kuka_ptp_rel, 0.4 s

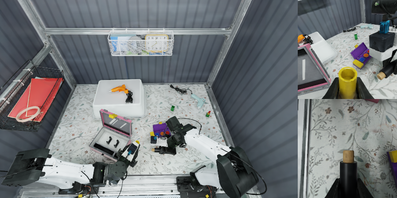R joints 27 73 38 -44 -29 -57, 157 -129 66, -7 52 -85, 99 -3 -10, 24. L joints -87 75 22 31 -56 -2, 153 8 154, 86 -47 -20, -51 -82 -26, 24. Camera -133 -60 867, 64 0 -77, -2 -100 -1

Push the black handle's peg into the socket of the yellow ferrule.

R: PTP_REL {A1 -12.69, A2 0.63, A3 2.33, A4 -10.87, A5 -8.21, A6 -6.35}
R: GRIP(0.0)
L: PTP_REL {A1 0.44, A2 9.63, A3 2.68, A4 8.76, A5 -1.47, A6 16.38}
L: GRIP(0.0)
